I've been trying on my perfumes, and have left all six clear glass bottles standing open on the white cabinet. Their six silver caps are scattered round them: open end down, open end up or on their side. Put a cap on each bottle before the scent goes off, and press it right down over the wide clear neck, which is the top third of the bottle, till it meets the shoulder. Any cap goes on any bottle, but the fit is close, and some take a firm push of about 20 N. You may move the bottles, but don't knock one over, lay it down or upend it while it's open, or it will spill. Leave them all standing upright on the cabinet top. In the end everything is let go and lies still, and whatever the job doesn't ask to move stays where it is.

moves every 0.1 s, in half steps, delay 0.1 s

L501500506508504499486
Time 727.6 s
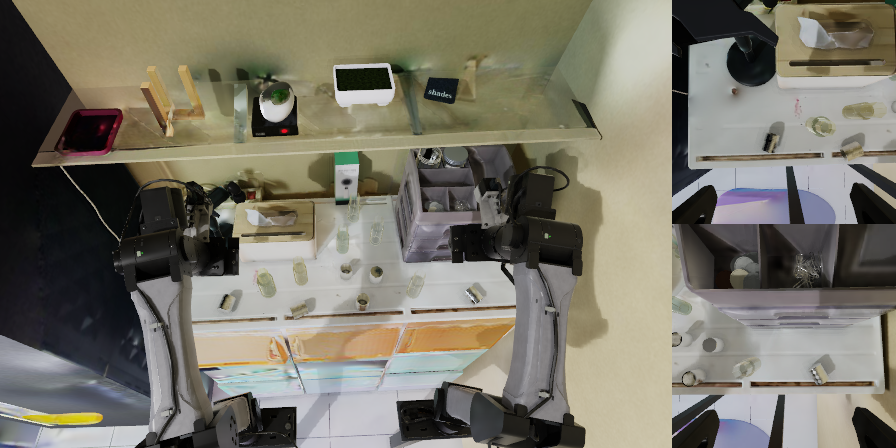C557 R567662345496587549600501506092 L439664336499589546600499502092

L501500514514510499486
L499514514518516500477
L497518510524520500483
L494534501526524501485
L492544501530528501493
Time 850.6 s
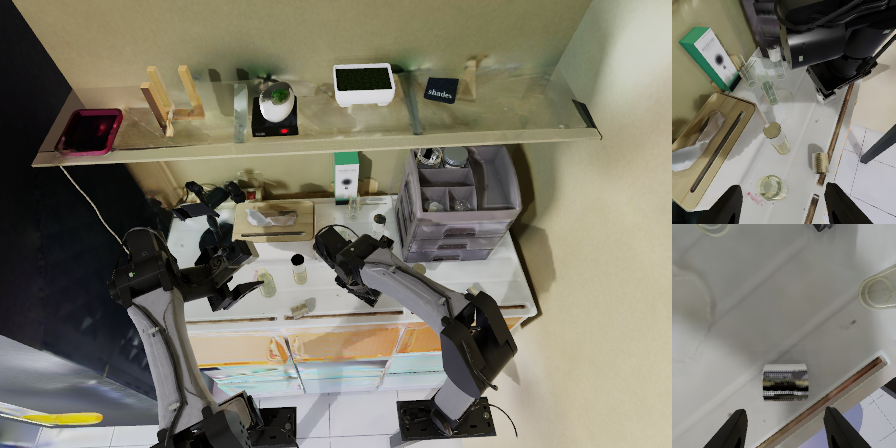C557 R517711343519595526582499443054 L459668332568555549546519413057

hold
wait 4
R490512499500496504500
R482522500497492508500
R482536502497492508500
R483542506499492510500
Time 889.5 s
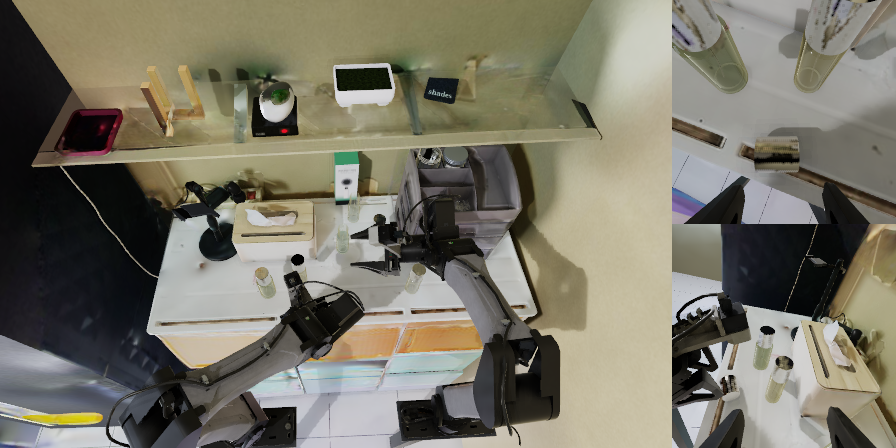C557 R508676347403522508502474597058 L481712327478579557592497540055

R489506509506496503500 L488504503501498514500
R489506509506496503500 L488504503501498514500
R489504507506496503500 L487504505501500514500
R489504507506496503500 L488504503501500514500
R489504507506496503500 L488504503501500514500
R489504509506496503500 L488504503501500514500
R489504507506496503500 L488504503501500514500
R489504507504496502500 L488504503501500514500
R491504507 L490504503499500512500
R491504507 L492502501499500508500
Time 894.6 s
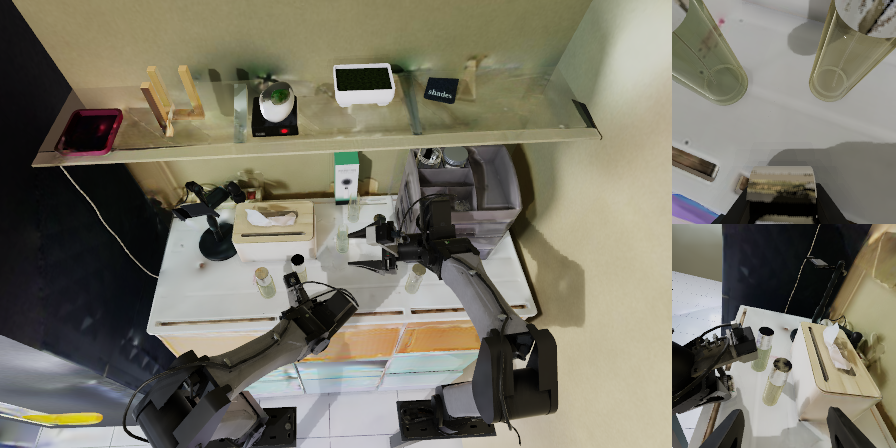C557 R507677348403521506500473596058 L477722331472578556592504540037

hold
hold
hold
hold
hold
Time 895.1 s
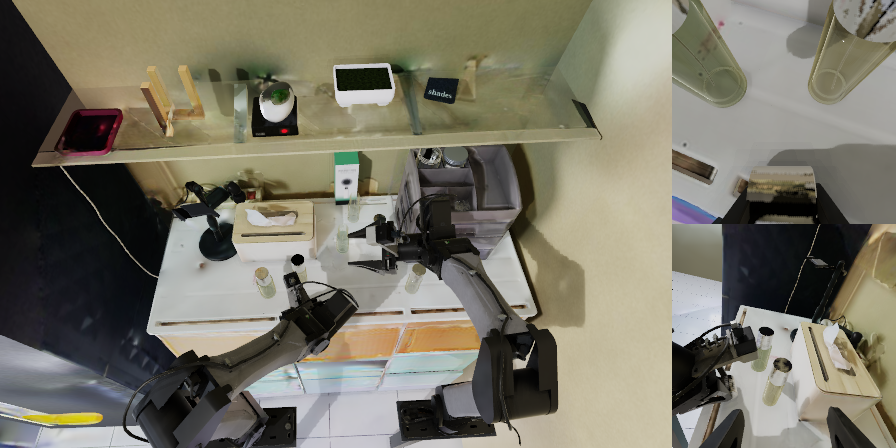C557 R507677348403521506500473596058 L477722332472577557592503540037

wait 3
L507486489496500496490
L512468479493502493490
L510456475489506491490
L507442475485510490490
L508428477485516485490
L510422475482522480490
L508420477481528472490
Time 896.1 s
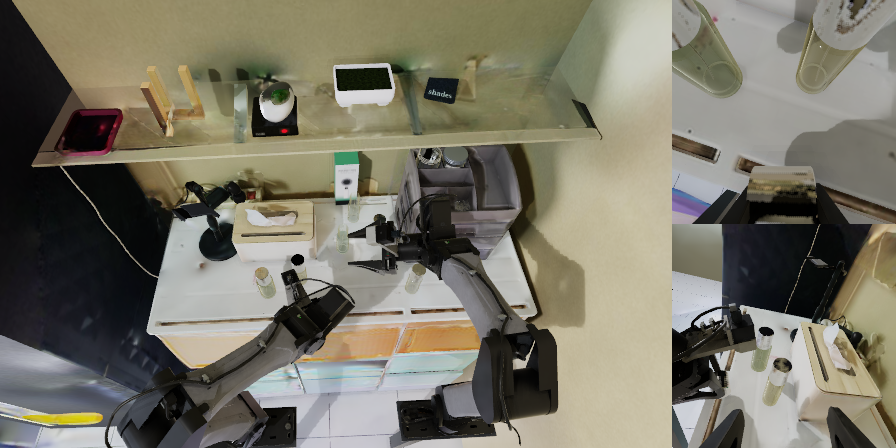C557 R507677348403521506500473596058 L479715329483582554593496536037

L510420479481534468490
L510424479483536466490
L516426477483538464490
L520426480486540462490
L522424480490540463490
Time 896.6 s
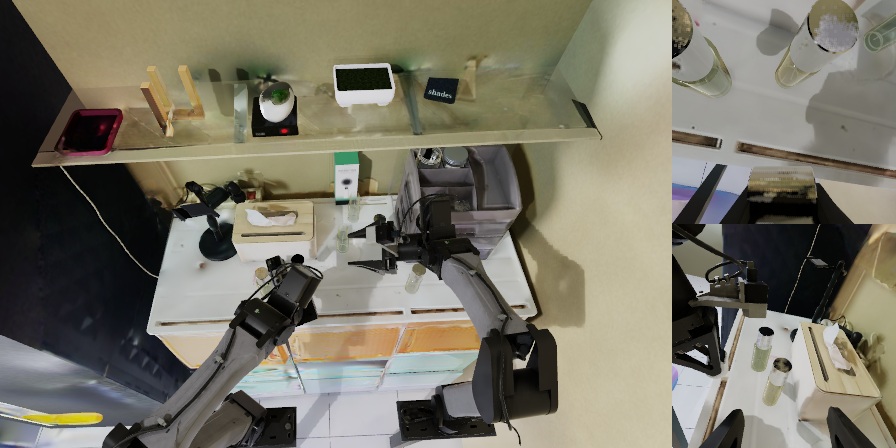C557 R507677348403521506500473596058 L478701327511588546594475524037

L524432482490540463490
L526438482488538463490
L523438486492538461490
L523436490494536461490
R495500489500500496500 L519436492498534462490
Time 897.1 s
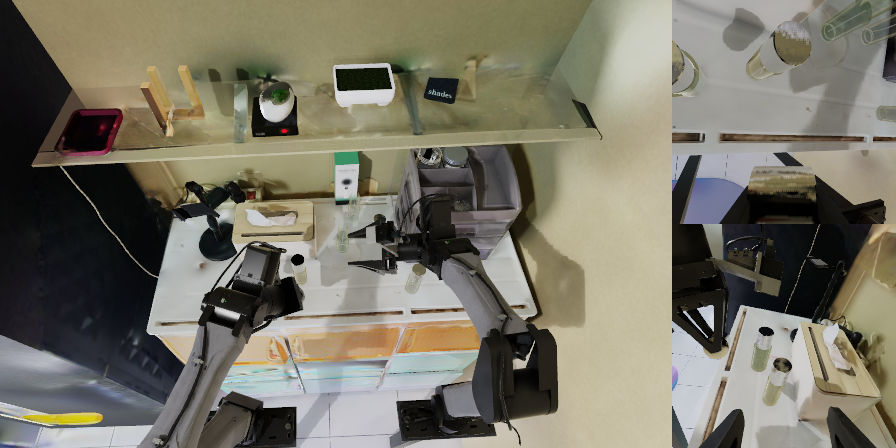C557 R507677348403521506500473596058 L476691328536585539589456514037

R490498481499500494500 L519434494502534462490
R473498463499492494500 L514438497503530466490
R463496450501486494500 L512444501505526468490
R449496445502480498500 L510454501506520477490
R447498451502480500500 L510462501506516484490
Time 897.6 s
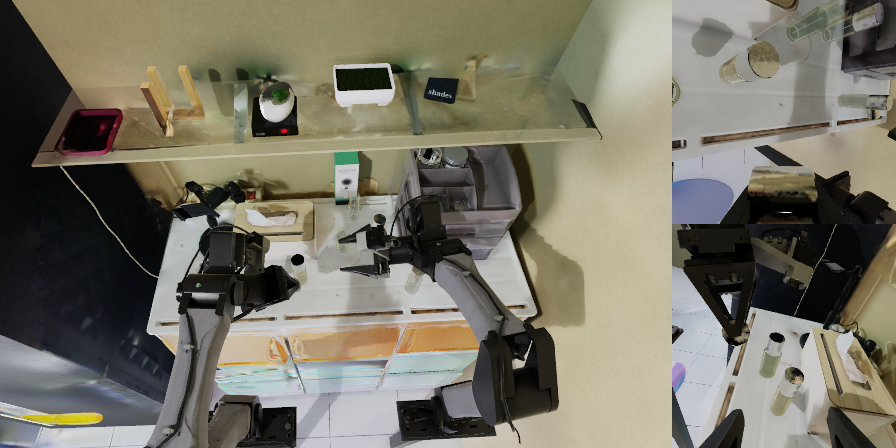C557 R501677344403522499493472596058 L474685330552577536581442506037

R455500463502484500500 L512466499505512488490
R465500472502488500500 L512470499503510490490
R470502479498492500500 L510474497503508492490
R473504483496494500500 L510476497501508494490
R477506486494496497500 L512476497501506494490
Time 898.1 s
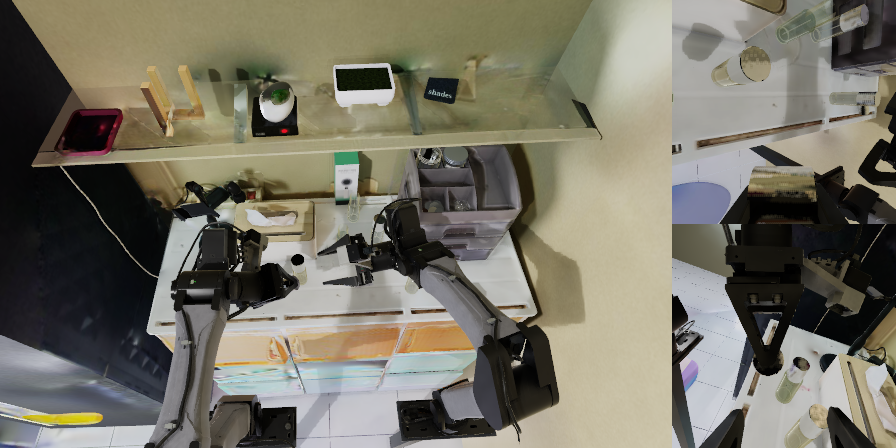C557 R492676336403521487481468593058 L474683330556575535579439503037

R487510493494498497500 L512476499501506494490
R490512495492500497500 L510476499501506494490
R490512497492500497500 L510476499503506494490
R487510493490500497500 L510476497503506494490
R489512493490500497500 L510476497503506494490
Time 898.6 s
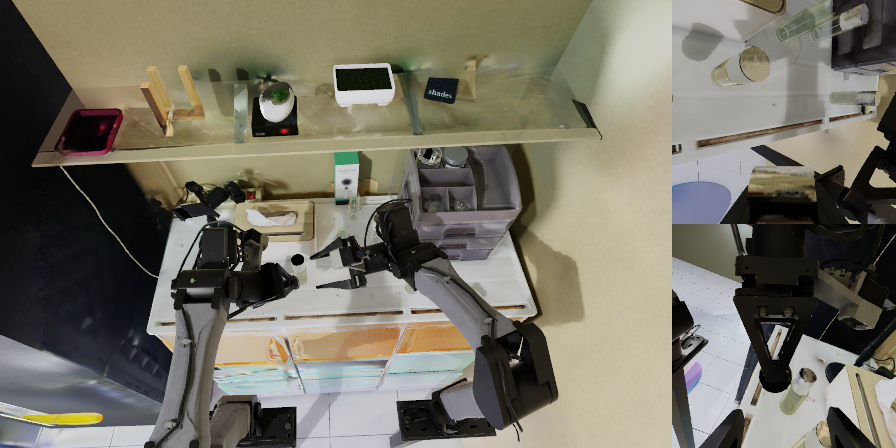C557 R488676334404521483477468592058 L474683330556575535579439503037

R491514493490500497500 L510476497503506494490
R494518495490502495500 L510476497503506494490
R496518498490502495500 L510476497503506492490
R498518498490502495500 L510476497503506492490
R500518500490504495500 L510480499501504494490
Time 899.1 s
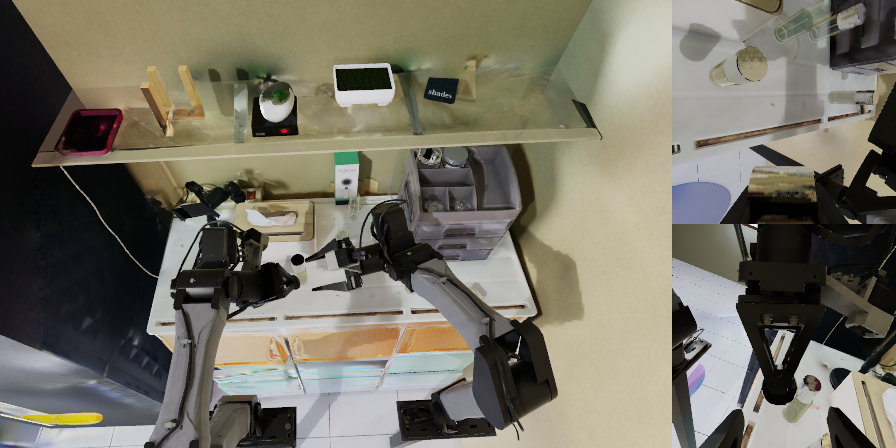C557 R487676333404520481475468592058 L475682330557574535579439502037

R502518500490504495500 L508484497
R502518500490504495500 L508484499
R502518500492504495500 L508486499
R502518500492504495500 L508484499
R502518500492504495500 L508484499
R502518498490504495500 L508484499
